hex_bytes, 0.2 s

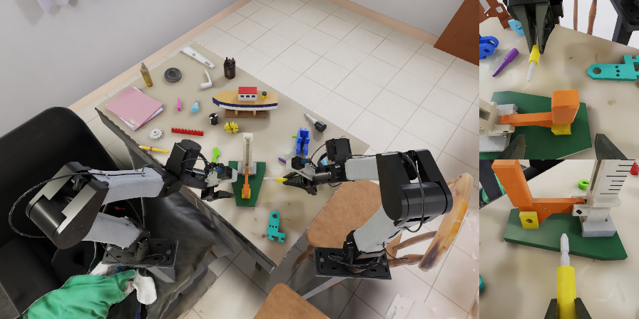R 148 807 420, -86 50 11, 9 -5 99, 15. L -24 766 378, 87 49 3, -6 15 -99, 57. Camera 857, 0 85 53, 100 1 0

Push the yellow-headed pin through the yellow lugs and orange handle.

7EE7578668427F17E1FFF8008008008008008005FD
